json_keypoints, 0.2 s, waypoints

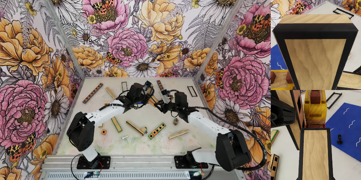R 334 -106 165, 51 72 -47, 71 -66 -25, 31. L 373 -42 224, 62 -62 -48, -70 -71 0, 31. Camera -124 54 866, 64 -1 -77, -1 -100 1
{"right": {"points": [272.5, -192.5, 221.5, 315.6, -89.1, 171.3, 351.9, -123.1, 158.7]}, "left": {"points": [298.9, 31.6, 281.8, 355.5, -60.6, 223.8, 391.4, -24.3, 223.7]}}

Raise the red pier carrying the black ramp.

{"right": {"points": [260.4, -181.4, 226.9, 304.0, -80.8, 177.1, 319.6, -92.2, 171.7]}, "left": {"points": [305.5, 26.0, 289.7, 376.6, -58.6, 241.9, 390.7, -44.4, 241.9]}}
